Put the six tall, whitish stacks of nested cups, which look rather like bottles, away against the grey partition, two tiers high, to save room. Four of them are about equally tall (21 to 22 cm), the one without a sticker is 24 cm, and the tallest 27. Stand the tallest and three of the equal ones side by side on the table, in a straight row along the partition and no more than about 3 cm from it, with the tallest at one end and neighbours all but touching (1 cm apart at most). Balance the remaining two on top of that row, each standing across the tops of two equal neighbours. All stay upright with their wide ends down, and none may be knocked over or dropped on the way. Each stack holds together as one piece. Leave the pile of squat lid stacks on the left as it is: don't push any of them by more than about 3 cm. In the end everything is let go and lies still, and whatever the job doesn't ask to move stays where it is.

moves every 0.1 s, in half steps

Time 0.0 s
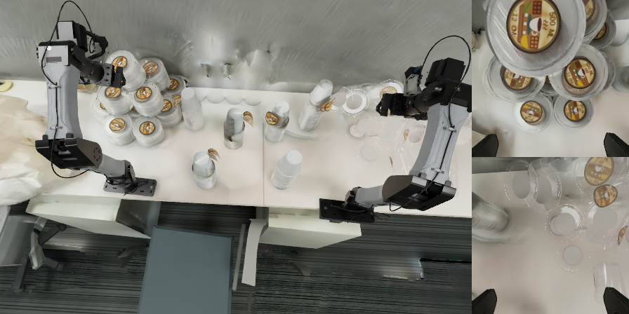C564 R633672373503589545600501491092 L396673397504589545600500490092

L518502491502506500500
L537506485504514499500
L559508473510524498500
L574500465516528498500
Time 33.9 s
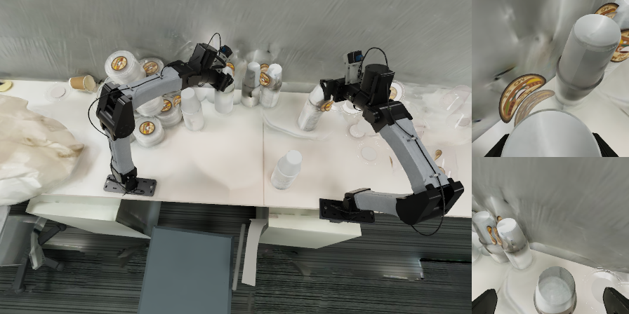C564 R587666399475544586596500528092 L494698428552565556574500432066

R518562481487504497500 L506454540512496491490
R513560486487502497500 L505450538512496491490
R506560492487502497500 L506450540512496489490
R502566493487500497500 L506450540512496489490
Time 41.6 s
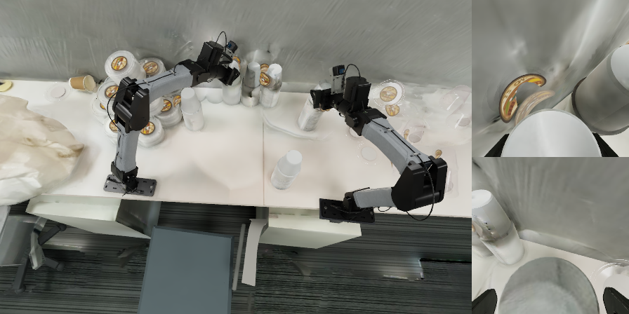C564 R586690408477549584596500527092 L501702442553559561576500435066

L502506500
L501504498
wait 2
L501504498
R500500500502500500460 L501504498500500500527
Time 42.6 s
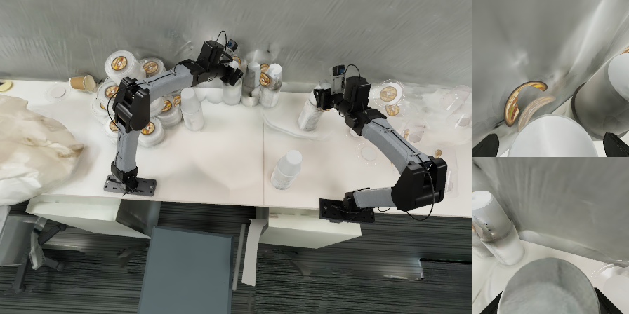C564 R586690408477548585596500527066 L501701443554557562576500435091

R502500500500500500475 L496516493495500503500
R502480500 L485504479495500503500
R500458500 L471492464495500505500
R499426502 L453474442495500505500
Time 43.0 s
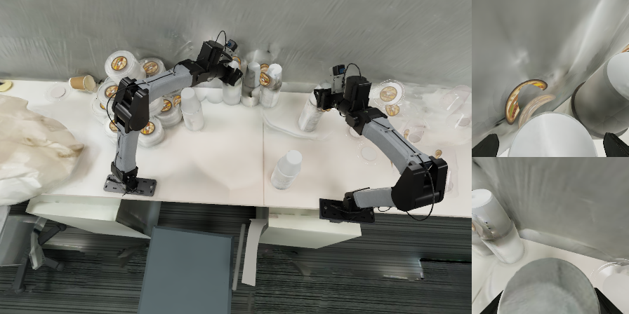C564 R587690407477551583596500527066 L500700441554558562576500435091

R496398507 L436452423
R485390524511500503490 L433442420503500497500
R477382539520498505490 L436448423509500494500
R471386542520496505490 L436468425507500494500
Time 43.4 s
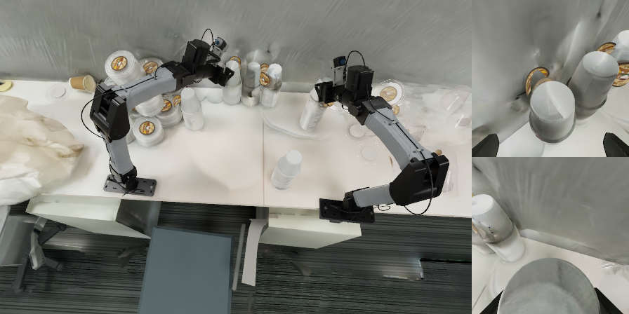C564 R586684410478555581596500527066 L491688431556551565576500435091

R476406529517498504490 L453498442
R468416537517496504490 L451504442501500498500
R456418546517494504490 L445504437507500494500
R444416559517492504490 L432502426509500494500
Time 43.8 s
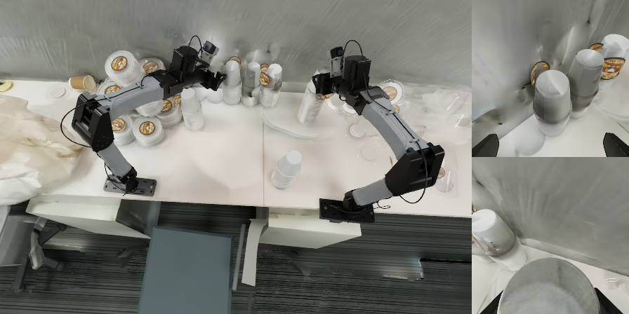C564 R582681417476555580596500528066 L484683423559544568576500435091

R455420542517494504490 L446500441505500497500
R462430538517496504490 L445504443507498494500
R466436537518496506490 L440512441509498494500
R463442544518496506490 L429520431509498494500
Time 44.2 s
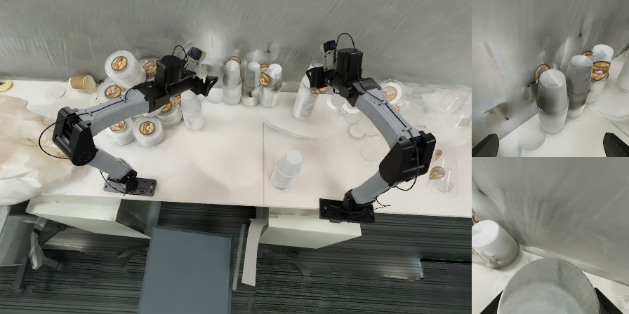C564 R578682423475555580595500530066 L477678415562532572576500435091

R467440533517496504490 L444518448505498497500
R466442529518496506490 L442516450505496497500
R464442531520496505490 L436524448505496497500
R463446536520496505490 L426524440507496494500
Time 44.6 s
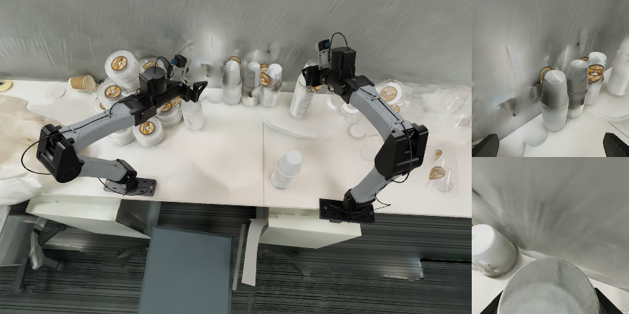C564 R576685428474556579595500531066 L467674407563522575577499436091

R465450533518496506490 L426520442509494494500
R468450528518496506490 L434528448505494495500
R469440526520496505490 L444540456502494500500
R472430519520496505490 L462546472
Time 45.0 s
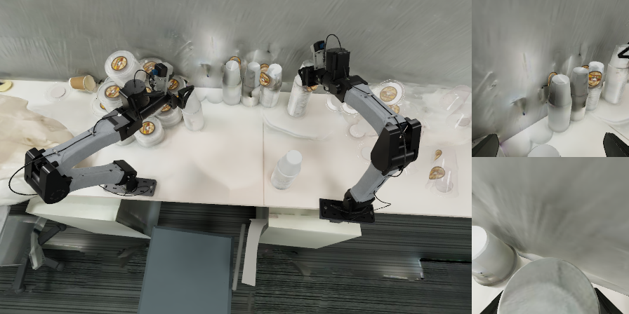C564 R574689431474556579595500531066 L458671399562511578578499438091

R474426513518496506490 L473558482497496503500
R476426510518498506490 L479570489495496503500
R478426510518498506490 L479580491493496506500
R478426510518498506490 L482574492493498506500
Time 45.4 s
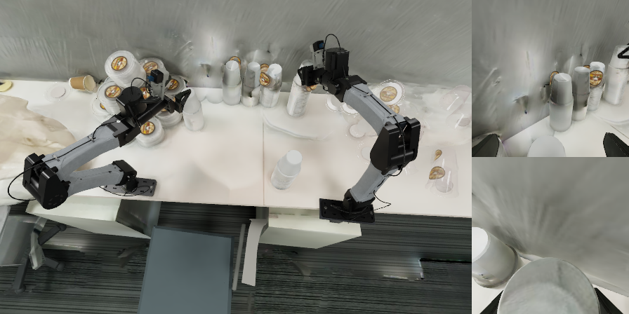C564 R573689432474556579595500531066 L455674397561507579579499439091

R480426509518498506490 L486566495493498506500
R480426509518498506490 L493564498491498506500
R480426509518498506490 L498562499490500509500
R480426509518498506490 L500568502490500509500
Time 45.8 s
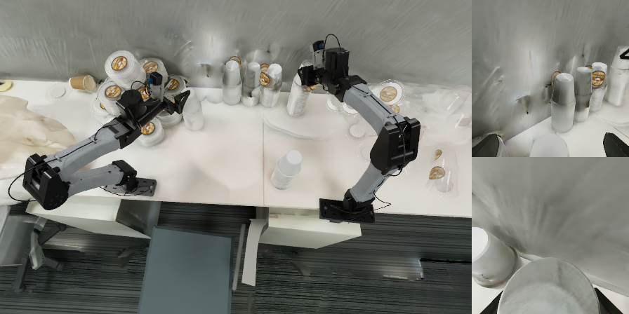C564 R573689432474555579595500532066 L454675398561505579579499439091

R480426509518498506490 L500570502488500509500
R483434508516498504490 L498570500486500510500
R491452504511500503490 L497562497488500509500
R498472500507500502490 L497556497490500509500
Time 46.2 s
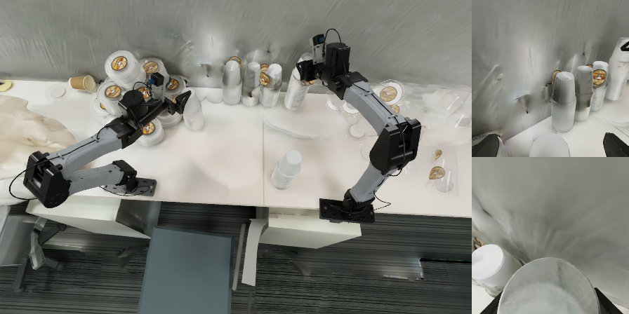C564 R570682433471550581594500533066 L455677398561505579580499439091

R500482500 L497558495488500509500
R500484500 L497558495488500509500
R500484500 L497558495488500509500
R502484500 L497558495488500509500
R501484498 L497558495488500509500
R502484500 L497558495488500509500
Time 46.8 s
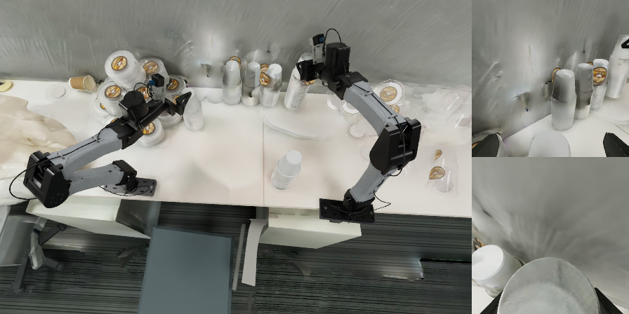C564 R570682433471550582594500533066 L455679398560507579580499439091

R502484500 L497546497490500509500
R502484500 L498528499495500505500
R502484500 L500514498
R502484500 L500510498
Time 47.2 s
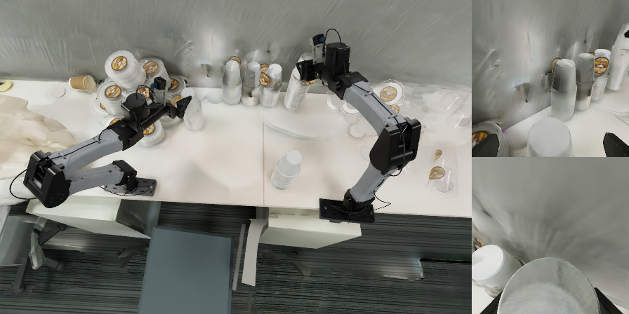C564 R570682433471550582594500533066 L454683398560511579580499439091

R502484500 L500506500
R502486500 L500504500
R500486498 L500504500
R501486498 L500504500
R501488498 L500504500
R501488498 L500504500
R501486498 L500504500
R501488498 L500504500
R501486498 L500504500
R501488498 L500504500
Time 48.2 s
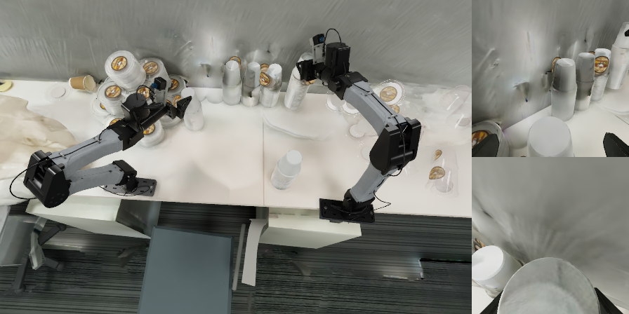C564 R570682433471550582594500533066 L454684398560511579580499439091

R501486498
R501488498
R501488498
R501488498
R492504508 L507526513
R484518518 L513548521500498498500
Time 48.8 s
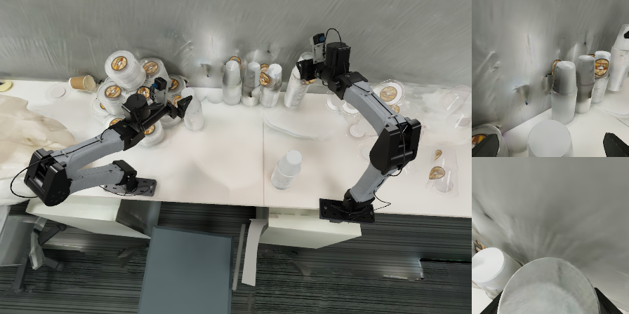C564 R570681434471548583594500533066 L455684399560508579580500439091

R483524516 L513556519
R483544516496498499490 L511556518
R487550515493498498490 L511538518
R487548515 L510540516
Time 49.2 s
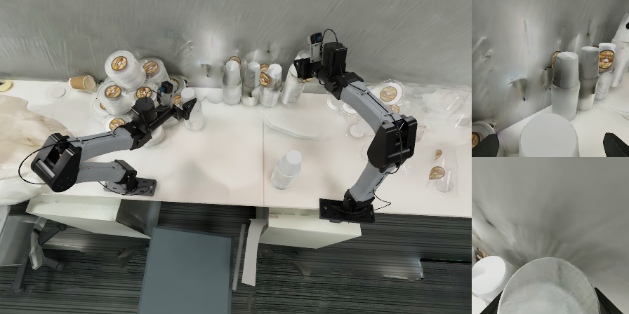C564 R568682436470546584594500534066 L458692402560509579580500439091

R488548511493500498490 L507542513
R488542511 L507532511498500500500
R491536506 L504520507
R495536505 L502516508
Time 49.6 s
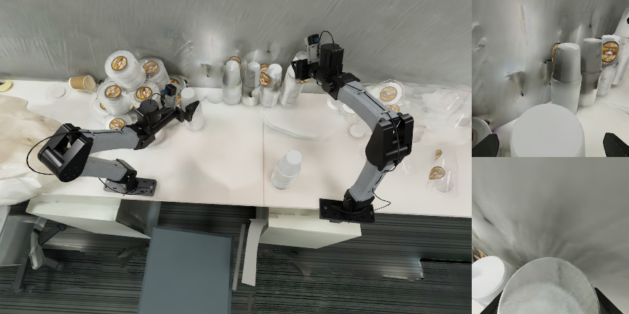C564 R566685438469546583594500534066 L459698404560510579580500439091

R496536507 L502514508
R494538508 L502516510
R493542506493500498490 L502520508
R493542506493500498490 L502518508
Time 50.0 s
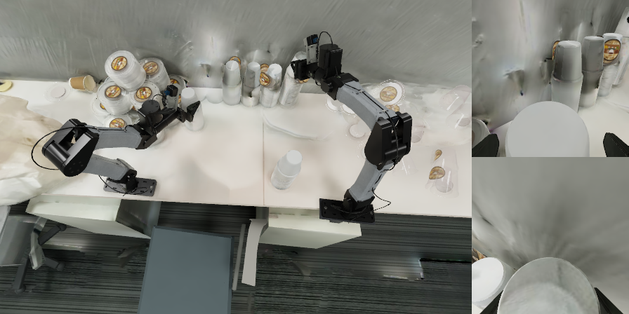C564 R566686438469546583594500535066 L460700405560510579580500440091

R495538505 L501514506
R497538503493500498490 L501508504
R498536500493500498490 L499504502
R498534500495500497490
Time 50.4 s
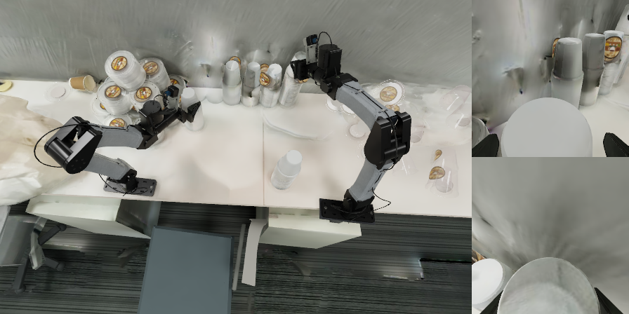C564 R566686439469545584594500535066 L460701405560510579580500440091

R498534500493500498490
R498538499493500498490
R498540499491500496490
R500540498491500496490
R500540498491500496490
R498540499491500496490
R498540499491500496490
R500540498491500496490
R498540499491500496490
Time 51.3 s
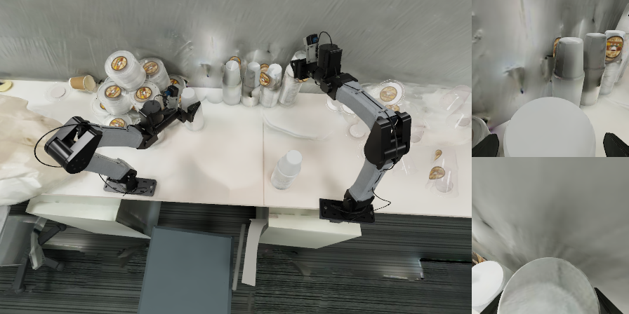C564 R566685439469544584594500535066 L460701406560511579580500440091

R500540498491500496490
R500540498491500496490
R498540499491500496490
R500540498491500496490
R500540498491500496490
R500540498491500496490
R500540498491500496490
R498540499491500496490
R500538498493500496490
R500530498493500498490
R501522496
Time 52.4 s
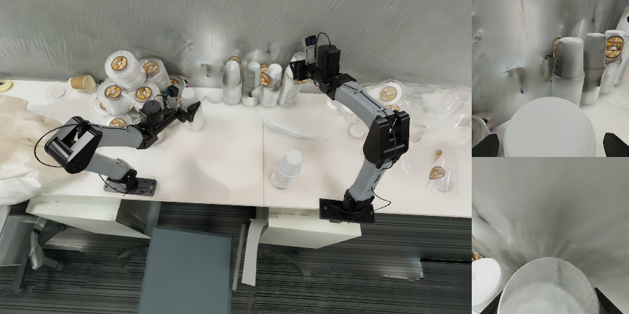C564 R565688439469546583594500535066 L460701406560511579580500440091

R501522496
R501522496
R501522496
R501524496
R501524496
R501524496
R501524496
R501524496
R501522496
R500516498
R500508498
